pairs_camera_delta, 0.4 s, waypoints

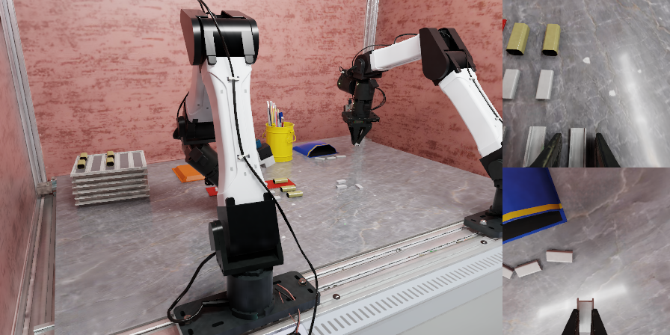R 340 -87 1163, -2 88 47, 99 -4 10, 13. L 11 81 829, 67 60 43, 31 30 -90, 32. Camera 360, 0 -95 -32

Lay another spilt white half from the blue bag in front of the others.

R: position x=-48 y=+14 z=-61 rotation rx=+0.3 ry=-16.7 rz=-5.5 grip=-6 | L: position x=-25 y=-49 z=-12 rotation rx=-0.5 ry=-8.0 rz=-0.9 grip=+2
